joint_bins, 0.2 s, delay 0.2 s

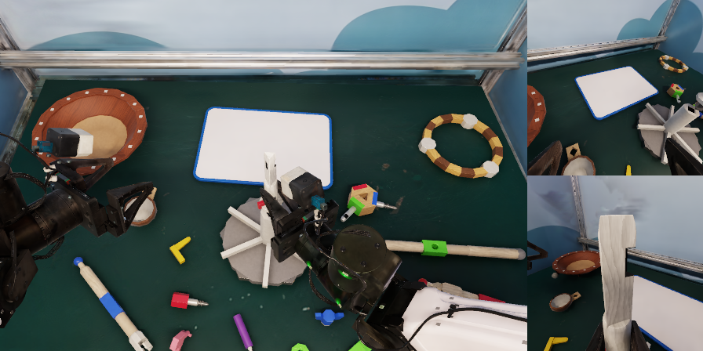R joints 51 85 29 53 17 0, 302 -11 198, 83 56 -6, 56 -83 2, 20. L joints 4 62 31 9 41 4, 331 220 197, 74 -61 -29, -58 -79 19, 97. Camera 4 10 703, 54 -1 -84, -1 -100 1

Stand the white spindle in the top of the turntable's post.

128 131 126 132 128 129 0 128 128 128 128 128 128 255
